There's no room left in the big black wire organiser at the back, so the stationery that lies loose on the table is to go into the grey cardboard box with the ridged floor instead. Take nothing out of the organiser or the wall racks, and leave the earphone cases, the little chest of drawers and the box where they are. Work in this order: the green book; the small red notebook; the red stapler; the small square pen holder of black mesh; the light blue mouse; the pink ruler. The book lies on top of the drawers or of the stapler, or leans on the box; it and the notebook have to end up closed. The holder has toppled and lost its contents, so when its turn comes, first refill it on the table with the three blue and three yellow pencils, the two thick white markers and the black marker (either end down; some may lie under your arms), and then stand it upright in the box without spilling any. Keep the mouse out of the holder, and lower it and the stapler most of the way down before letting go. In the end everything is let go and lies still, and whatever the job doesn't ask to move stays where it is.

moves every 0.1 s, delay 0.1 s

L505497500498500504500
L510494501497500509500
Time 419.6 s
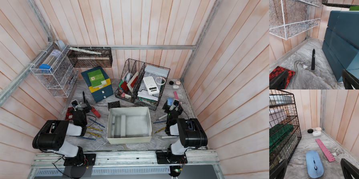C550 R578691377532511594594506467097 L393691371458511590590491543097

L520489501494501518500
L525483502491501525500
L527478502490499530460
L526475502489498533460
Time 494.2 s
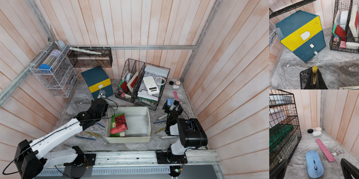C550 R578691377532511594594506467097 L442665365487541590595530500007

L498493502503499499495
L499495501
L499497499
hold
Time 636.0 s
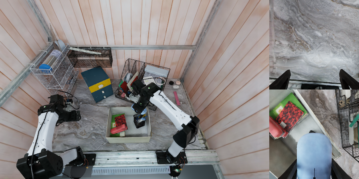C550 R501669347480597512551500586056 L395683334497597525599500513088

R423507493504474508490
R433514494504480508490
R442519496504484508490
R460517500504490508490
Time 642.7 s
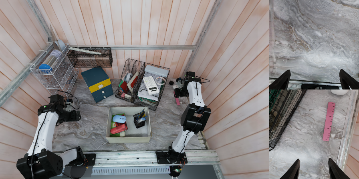C550 R591688391498596528600500510052 L396683334497597525599500513088

R533537549506509499500
R523530537505507499500
R518523530505506499500
R513510521505505499500
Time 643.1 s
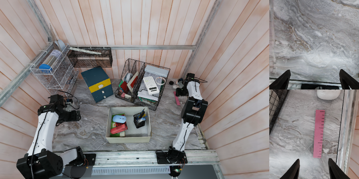C550 R598701401499596529600500504052 L396683334497597525599500513088

R510502515505504499500
R508498511504503499500
R507498509503503499500
R506499507502503500500
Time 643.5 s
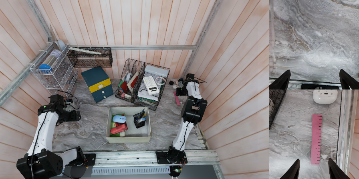C550 R599702403500595532600499503052 L396683334497597525599500513088

R506499506501503500500
R505500505
R503502503
R501502500
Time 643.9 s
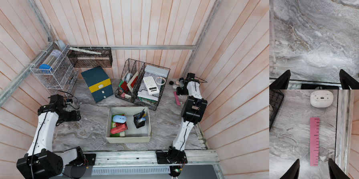C550 R600701405500594533600499501052 L396683334497597525599500513088

hold
hold
hold
hold
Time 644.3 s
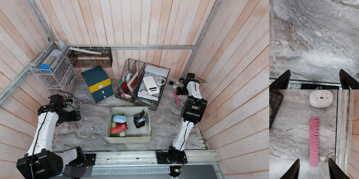C550 R600701405500594533600499500052 L396683334497597525599500513088

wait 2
R500514502
R500526506
R500539509
R499548510500499500500
R498545509
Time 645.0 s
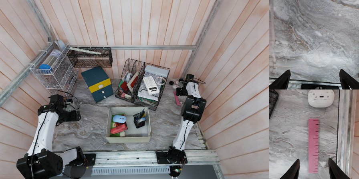C550 R601710407500595532600500500052 L396683334497597525599500513088

R498536509
R499524509
R499517507
R498512504
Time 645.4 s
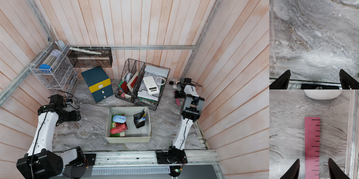C550 R602718409500595532600500500052 L396683334497597525599500513088

R497510501
R496509498
R495508497
R495508497
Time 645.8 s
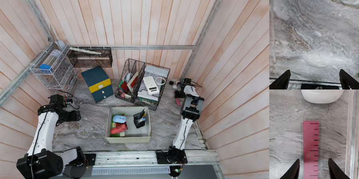C550 R602719410501594534600499500052 L396683334497597525599500513088

R496507497
R496505498
R496503499
R497501501
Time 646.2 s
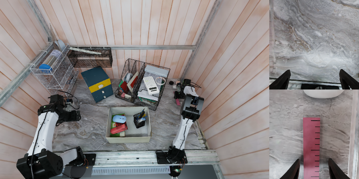C550 R602721409501594533600499500052 L396683334497597525599500513088

R497501501
R497500500
R499500499500500500460
R501500498499501500460
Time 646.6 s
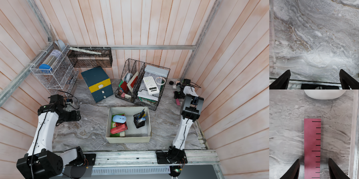C550 R601721410500594534600500501033 L396683334497597525599500513088

R502500498499501500467
R504501497499501499474
R504500497499501499474
R504500497499501499474
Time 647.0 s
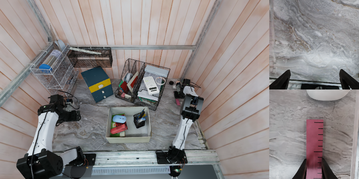C550 R601721410500594534600500501027 L396683334497597525599500513088

R503500497
R503501497
R503500497
R503500498
R503500498
R502500498
R502500498
R501500498
R501500498
R501501498
R500489499
R499479500
R493462489499502500490
R487446480499504501490
R475433466500506502490
R465426456500507503490
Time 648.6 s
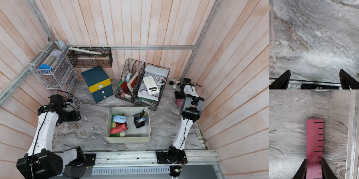C550 R600713403503596528600498496027 L396683334497597525599500513088

R458432447499508503490
R457442444498509504490
R456453440497510504490
R456458438496510504490
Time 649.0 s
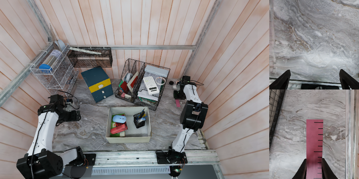C550 R589697388504597526599499490027 L396683334497597525599500513088

R455459437497509503490
R455458438497508503490
R453460437497507503490
R452463437496506504490
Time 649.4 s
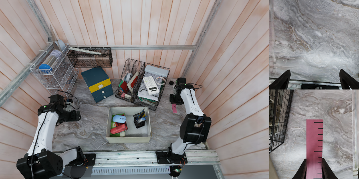C550 R573683367505598521599498483027 L396683334497597525599500513088

R453469442496505504490
R455473447496504504490
R460478457496503503490
R464480465497502503490
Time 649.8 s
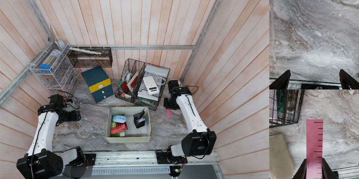C550 R558675351504598517599499483027 L396683334497597525599500513088

R463480474498500504490
R460476481501498504490
R445473491503494505490
R434474497503492506490
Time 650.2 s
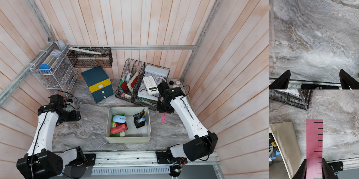C550 R545671344502599515599499489027 L396683334497597525599500513088

R425479507502491506490
R424484513501491506490
R423487517503491505490
R423487517504491506490
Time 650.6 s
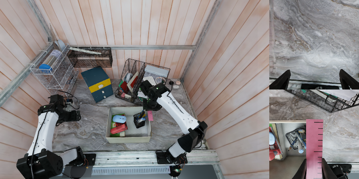C550 R520667348497599516600502504027 L396683334497597525599500513088

R422489514506492506490
R422490512507493506490
R422494502508496505490
R422496495509498505490
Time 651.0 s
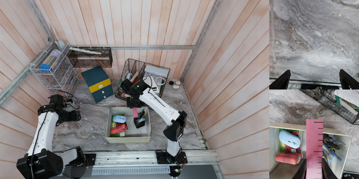C550 R493667351492597521599505515027 L396683334497597525599500513088

R429502478509504503490
R436506467510510502490
R455514464508513500490
R469520467506515498490
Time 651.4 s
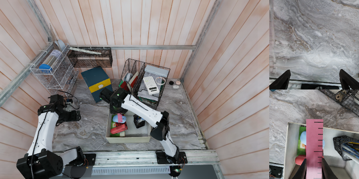C550 R471671340493595529599502516027 L396683334497597525599500513088

R485519482504514499490
R494518493503513498490
R499511500502509499490
R498504502502505501490
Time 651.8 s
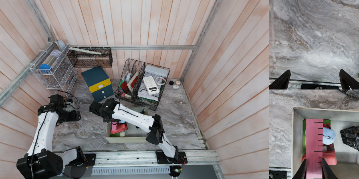C550 R468677335500595533600499505027 L396683334497597525599500513088

R498500501501503502490
R497499501
R497496501
R497496500
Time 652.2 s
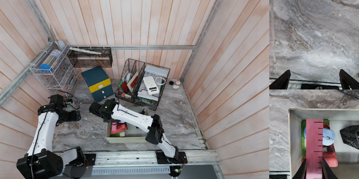C550 R468678335501594533600499502027 L396683334497597525599500513088

R498497500
R498497500
R499497500
R499497500
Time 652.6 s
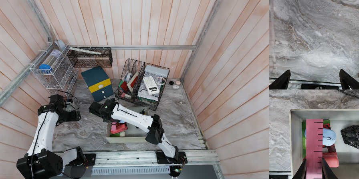C550 R467678335500594533600500502027 L396683334497597525599500513088

R500497500
R500497500
R500497500
R500497500
R500497500
R500497500
R500497499
R500497500
R500498500
R500498499
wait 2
R500508500496500500490
R500517501493500500490
R500526501488500500490
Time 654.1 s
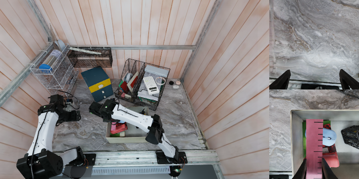C550 R467678335499595533600501502027 L396683334497597525599500513088

R500534500485499499490
R500538501483499499490
R498542499481498498490
R497543497482498498490
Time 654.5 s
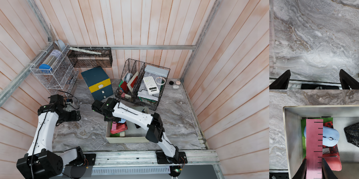C550 R467683336498597523600502501027 L396683334497597525599500513088

R497544496483498497490
R498536495487498497490
R499527496490498497490
R500522496493498497514
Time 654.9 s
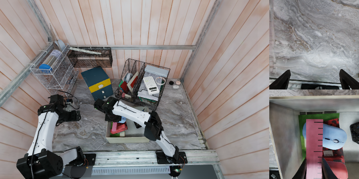C550 R467690336498599512600502502027 L396683334497597525599500513088

R501520498494499497511
R501520498494499497510
R502520498494499496500
R502518499495500496500
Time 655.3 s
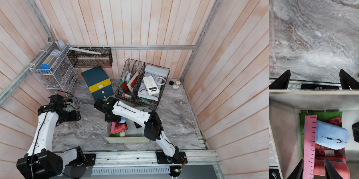C550 R466691336498600510600502502038 L396683334497597525599500513088

R502513499497500497500
R501506499
hold
R500497500
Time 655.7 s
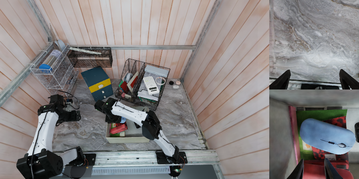C550 R467695335500600507600499502038 L396683334497597525599500513088

R500497500
R500497500
R500497500
R500497500
R500498500
R500498500
R500498500
R500498500
R500498500
R500498500
R500498500
R500498500
R500498501
R500498501
R500498501
R500498500
hold
R501498501
R501498501
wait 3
R500490500501500503500
R499482499502500504500
R503469497504500507500
R506460495505499510500
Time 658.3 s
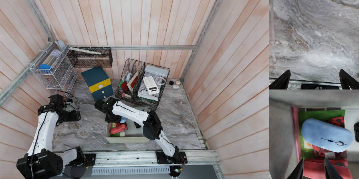C550 R467691336497600509600503502038 L396683334497597525599499513088

R520453489506500511532
R530451483506499511532
R534460481506499510517
R531470481505499508500
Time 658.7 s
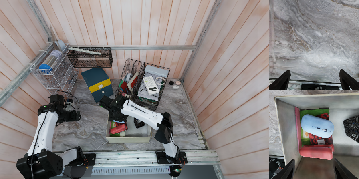C550 R477674331485598515599515503069 L396683334497597525599499513088

R521484485504499506500
R512493489502499504500
R502501495
R496504499
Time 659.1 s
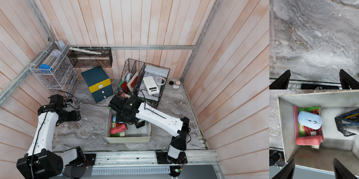C550 R486668326480596518598520504069 L396683334497597525599499513088

R493505500
R493505500
R494505500
R494505500
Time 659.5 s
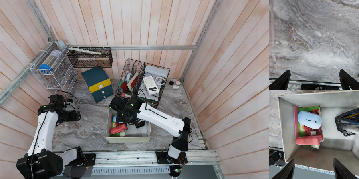C550 R485668327479596518598520504069 L396683334497597525599499513088

R494504500
R496504500
R497504500
R498504500
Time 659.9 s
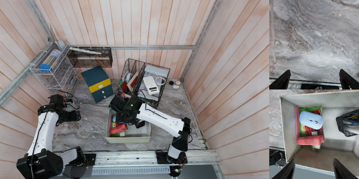C550 R484668327478596519598521505069 L396683334497597525599499513088

R499504500
R499504500
R499503499
hold
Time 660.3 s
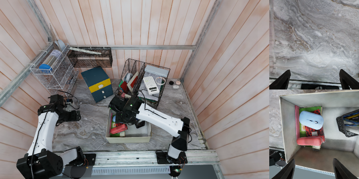C550 R484669327479596518598521505069 L396683334497597525599499513088

hold
hold
hold
hold
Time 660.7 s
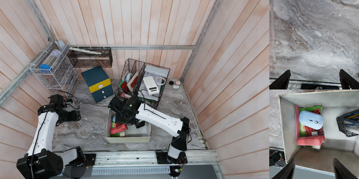C550 R484669326479596518598520504069 L396683334497597525599499513088

hold
hold
hold
hold
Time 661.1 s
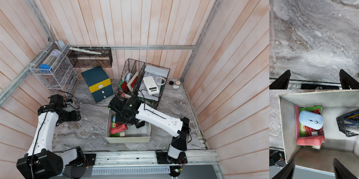C550 R484669326479596518598520504069 L396683334497597525599499513088

hold
hold
hold
hold
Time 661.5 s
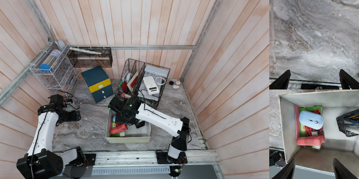C550 R484669326479596518598520504069 L396683334497597525599499513088

done
